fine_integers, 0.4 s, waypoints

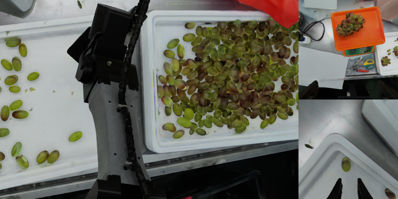R 439 -362 58, 21 -30 -93, -69 -72 8, 26. L 275 254 385, 47 -1 -88, 0 -100 2, 93. Camera 377 -51 1054, -4 -38 -92, -4 -92 39
43867,-36234,5833,26932,-10621,4570,2646,27525,25370,38522,30330,89,7565,9320

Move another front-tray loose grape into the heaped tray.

44773,-36230,4723,26468,-10990,5183,2738,27522,25353,38522,30324,86,7564,9320
